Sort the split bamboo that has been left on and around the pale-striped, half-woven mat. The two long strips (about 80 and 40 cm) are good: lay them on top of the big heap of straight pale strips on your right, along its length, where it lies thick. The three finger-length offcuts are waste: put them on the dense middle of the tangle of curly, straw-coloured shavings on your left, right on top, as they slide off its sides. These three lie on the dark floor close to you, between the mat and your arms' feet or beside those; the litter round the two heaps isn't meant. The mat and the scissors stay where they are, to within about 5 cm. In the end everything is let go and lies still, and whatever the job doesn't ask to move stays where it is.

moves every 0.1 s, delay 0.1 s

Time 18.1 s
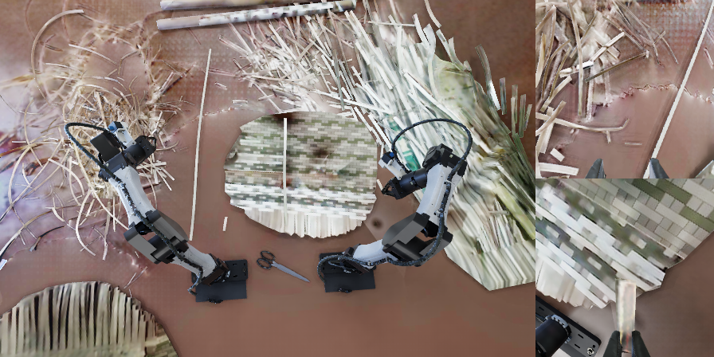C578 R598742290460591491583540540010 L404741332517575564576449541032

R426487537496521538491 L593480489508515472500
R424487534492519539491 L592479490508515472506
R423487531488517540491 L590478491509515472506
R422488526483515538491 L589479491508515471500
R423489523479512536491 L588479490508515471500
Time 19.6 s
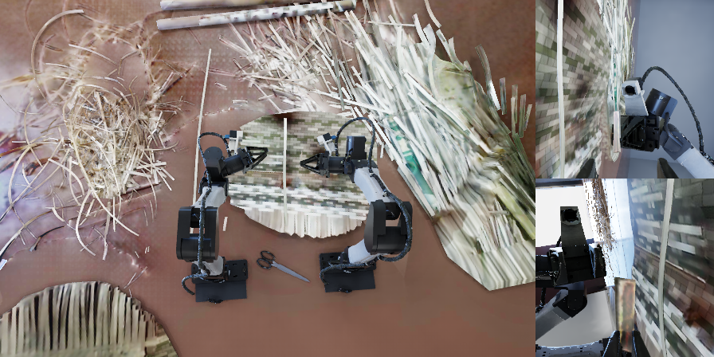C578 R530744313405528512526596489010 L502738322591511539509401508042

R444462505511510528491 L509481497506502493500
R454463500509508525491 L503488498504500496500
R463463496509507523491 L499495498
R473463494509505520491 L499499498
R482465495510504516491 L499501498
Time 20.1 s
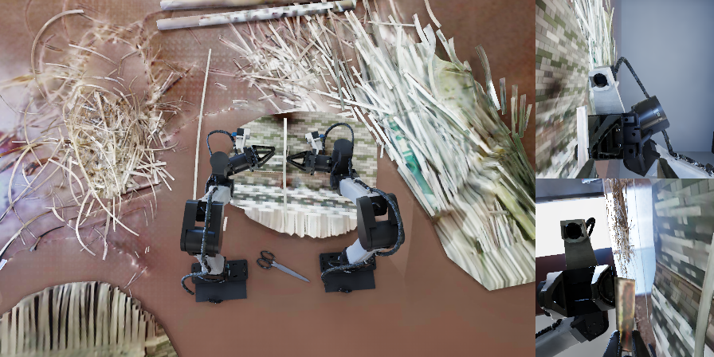C578 R518742316403515519514599489010 L507733321593502536501400502042

R490471497509503512491 L499502498
R497478501509503508491 L499502498
R500487500507502505491 L499503499
R500494499506501503491 L499502499
R500498498505501502491
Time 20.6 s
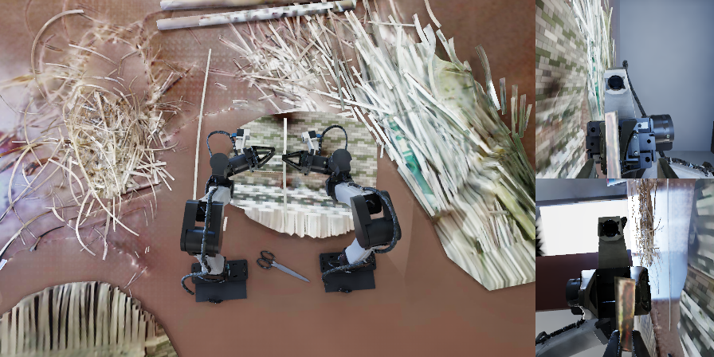C578 R514735316402504521502600493010 L507732321593501537501400502042

R500500498505501501491
R499499498504501501491
R499497499505500501491
R499496499504500501491
R500498500
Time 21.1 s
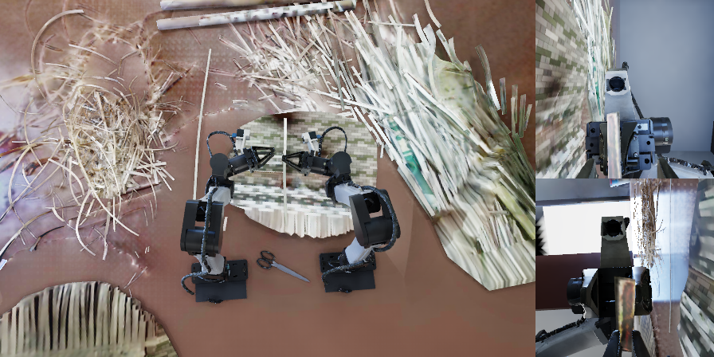C578 R514735316403502522501600496010 L507733321593501537501400502042

hold
L504502502
L507504503
L514506507
L521506511501501500500
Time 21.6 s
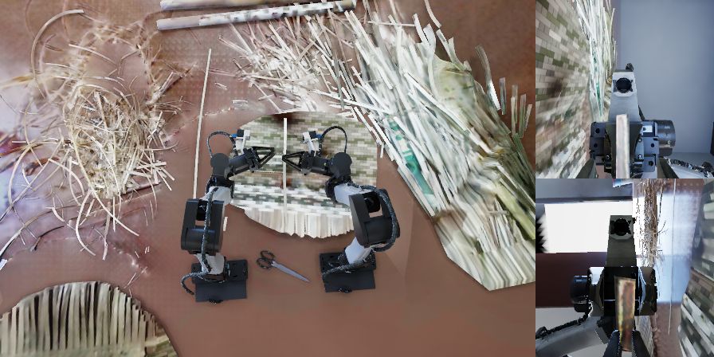C578 R514734316403501522501600498010 L507734321593502537501400504042

L524500513
L522495514504500499500
L515491512504499499500
L510492510503499499500
L506492508503499499488
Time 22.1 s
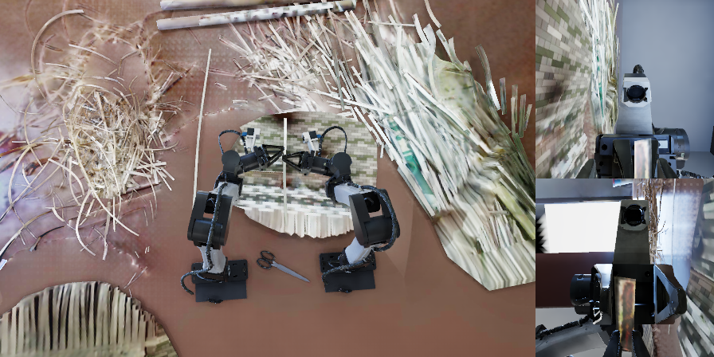C578 R514734316403501522501600498010 L515737323594503535501400504042

L504492506503499499488
L503493505502500500493
L503493505
L502493504
L502493504
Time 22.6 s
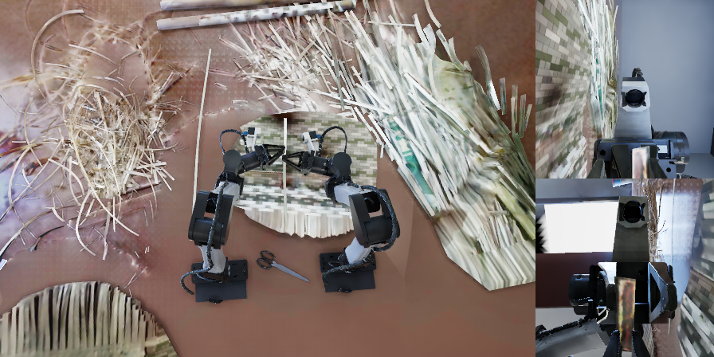C578 R514735316403501522501600498010 L516737324593502536501400504030

L502495503502500500469
L502497502501500500469
L501499500500500500489
R499497499 L501499500501500500491
R500497499 L501499500501500500491
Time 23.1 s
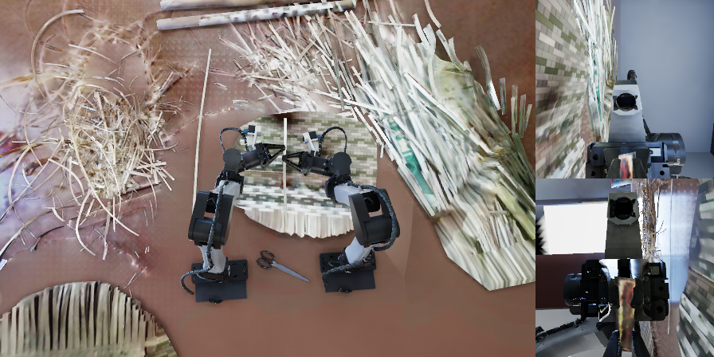C578 R514735316403502523501600497010 L516736325593502536500400503009

R499497499 L501499500501500500491
R499497499
R500497499
R500498499
R500498500
R500498500
R500498500
R500498500
R500498500
R500498500501500500531
R500498500501500500531
R500498500501500500522
R500498500 L497499501
L495499502
L496499501
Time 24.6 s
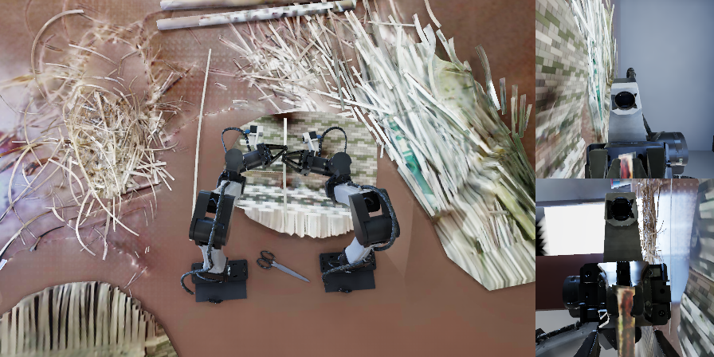C578 R514735316403502523501600496039 L517736325593501536501400502009

R508498498 L488500498
R517498496 L478500496499499501491
R522500496499498488505 L453503498499495508491
R525503497497496477505 L433505499498492515491
R518505499494494467505 L419505500498490521491
R512516498490493460500 L415510500497489525491
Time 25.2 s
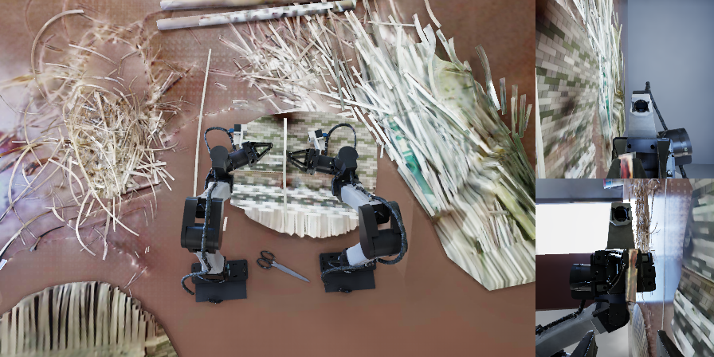C578 R519731316403509523509600500044 L501735328589508545509400500009

R509531494483493453500 L417518500493490527491
R509534491481494446500 L418524497490490527491
R508530488482492440500 L418526494489489527491
R507530484482490436500 L417525492489488527491
R509537480480490434500 L418524493489488526491
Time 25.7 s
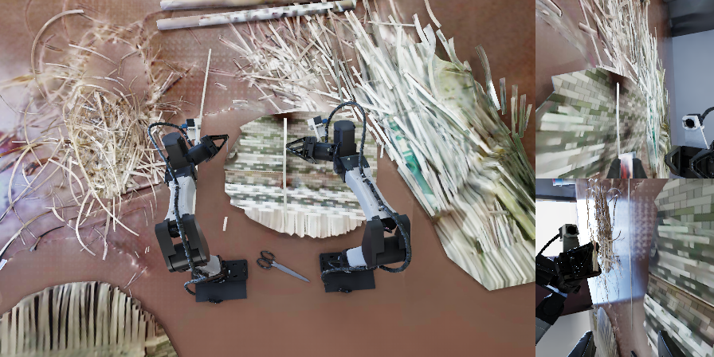C578 R518729323412542522543590499045 L463735335569535563541409505009

R514544477479491433500 L417524495489488526491
R520548475480493436500 L416528497488487525491
R526547476482496441500 L415529497487486525491
R529547480484498445500 L415526498488486524491
R527543487487498449500 L414523500489485525491
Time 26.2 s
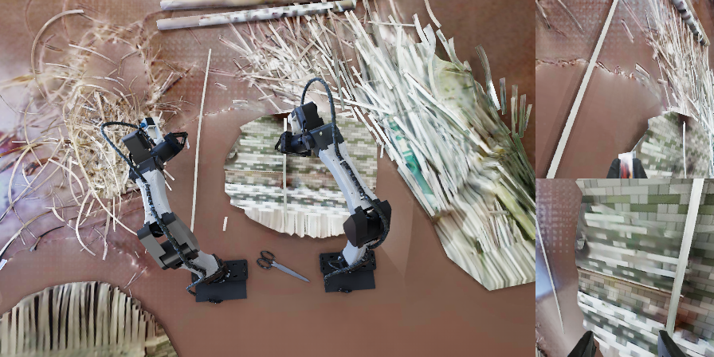C578 R514734323456590509590544500045 L427739338538558572567429521009

R525544489490499458500 L412521501489484525491
R525547489491500465500 L411521502490484524491
R525541489492502475500 L410520502490483524491
R521533492493502483500 L409520502490483524491
R518524493494502489500 L408519502490482524491
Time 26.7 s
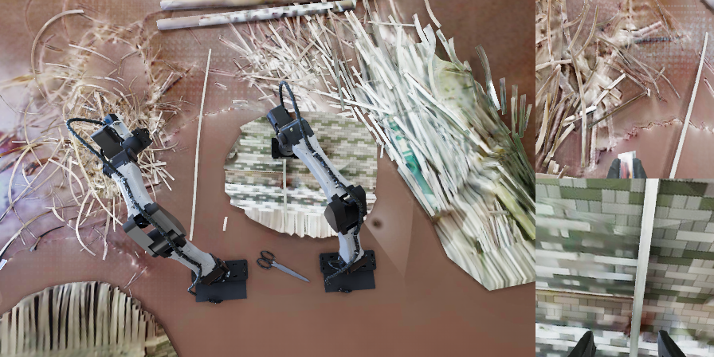C578 R515746322493600504600507503045 L391742343501569573580456541009

R514519493494502492500 L408517503490482525491
R511516494494502493500 L407516502491482525491
R510514494494502494500 L406516502491482525491
R510514493494502494500 L418521500492484522491
R510514493494502494500 L432527498492486518491
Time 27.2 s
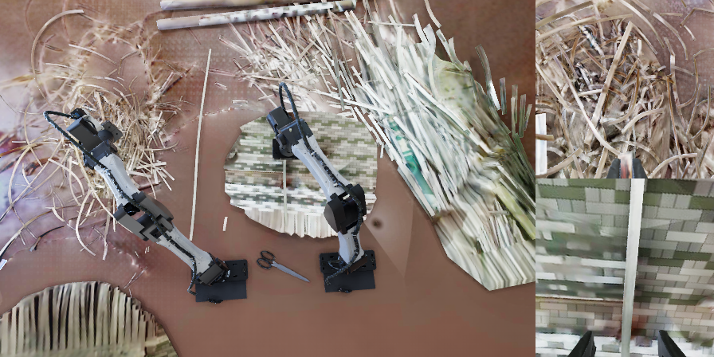C578 R517748322496600504600503502045 L354746348462567564578486561009

R509513493494502495500 L459531494493490510491
R508510493495501496500 L478529495495494506491
R505505495496501497500 L491522494496497502491
R503501496 L494515496
L497516496
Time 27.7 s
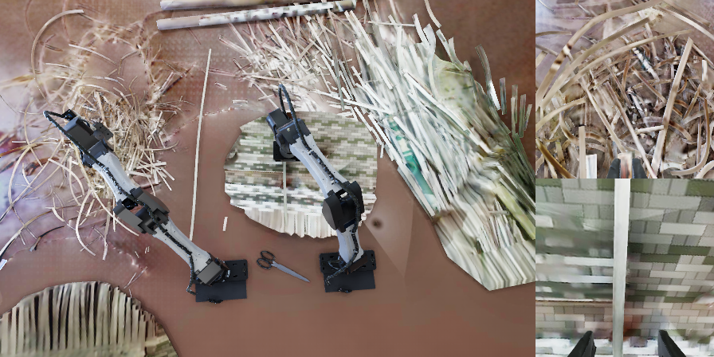C578 R519752320501600499600499501045 L341753348448564557573499568009

R500498501 L498517495
R499497502 L499518495498499498517
R498497502 L500519495497499498517
R498497502 L500520494497499498514
R498498502 L500520494497499497500
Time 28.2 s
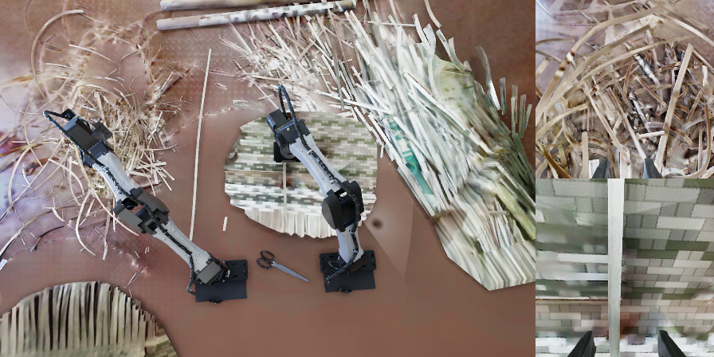C578 R519752319502600498600498501045 L341752348447562557573500568025

R499499502 L501518495497499497500
L500512496
L500507496
L500503497
L500501498
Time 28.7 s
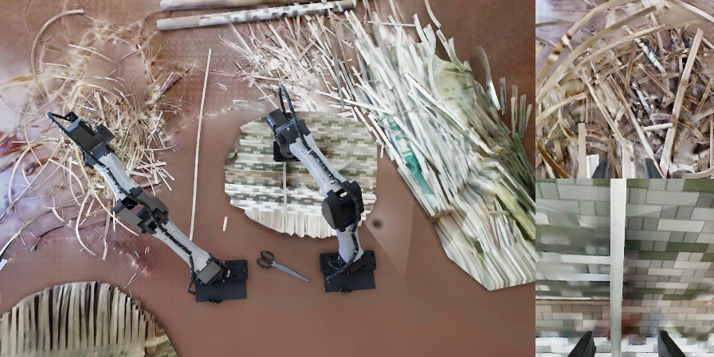C578 R519752320502600498600498501045 L341757347448565555573500568025

hold
hold
hold
hold
hold
hold
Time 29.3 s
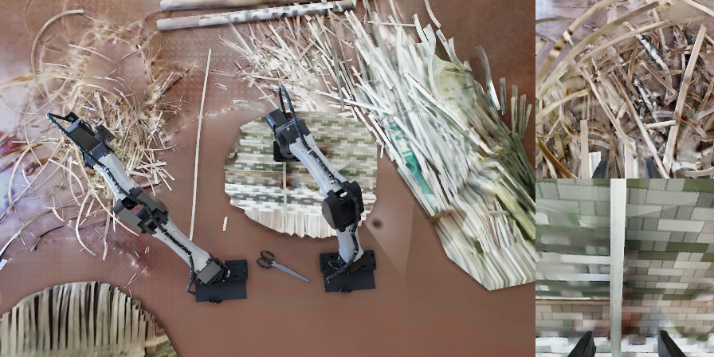C578 R519752320502600498600498501045 L341757347448565555573500569025

hold
L500498501
R498504500501501501500 L500498501
R496507500501502501500 L500498501
R495516500500504500500 L500498501
R495523498499505500500 L500498501
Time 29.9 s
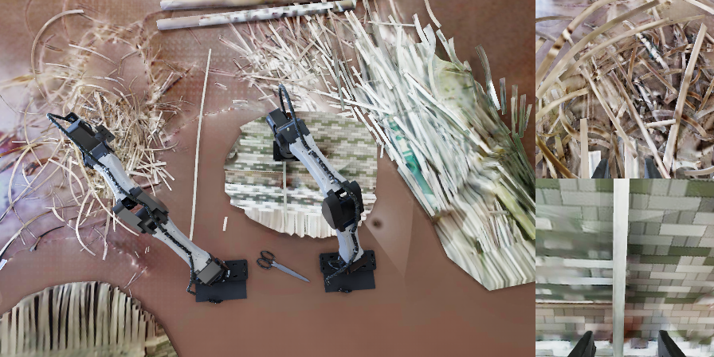C578 R519752320501600500600499499045 L341757347448566555573500569025

R496527498499505500500 L500498501
R497528496499503500500 L500498501
R497521497 L500498501
R497515498
R497509499500500500484 L500498501
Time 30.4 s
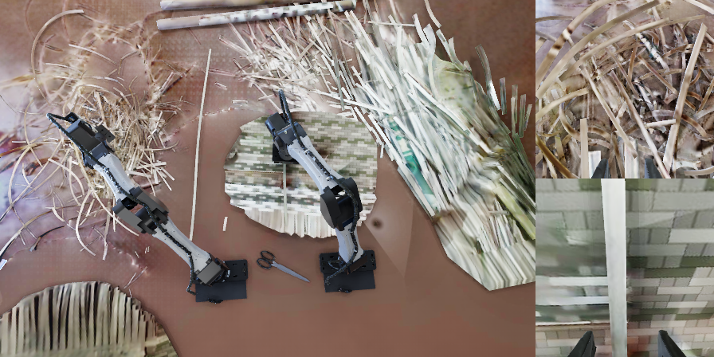C578 R518760320501600499600499495045 L341757347448566555573500569025

R498507497499500500484
R499506496499500500491 L500498501
R499504496
R499504495
R500504494
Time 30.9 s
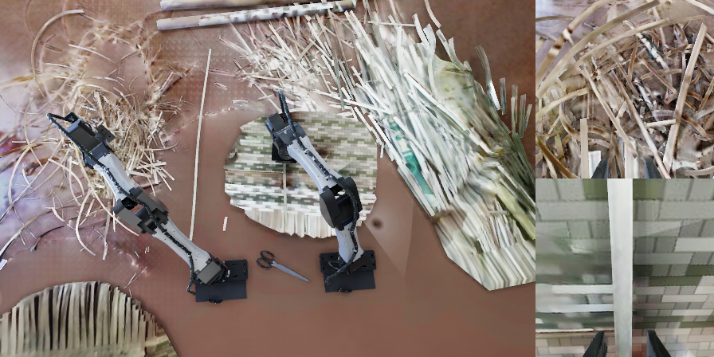C578 R518761321501600500600499495030 L341757347448566555573500569025

R500503495498500499469
R499500497499500500469
R499499499500500500489
R500499499500500500492
R500499499500500500492
